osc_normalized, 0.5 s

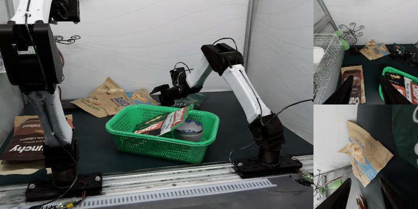R 573 -41 48, 66 60 -45, -35 -27 -89, 58. L 277 293 440, 85 -4 -52, -5 -100 0, 56. Camera -674 168 507, 92 -16 -36, -17 -98 0

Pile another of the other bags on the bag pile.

[0.005, 0.000, 0.002, 0.000, 0.000, 0.000, -0.33, 0.000, 0.000, 0.000, 0.000, 0.000, 0.000, -0.27]
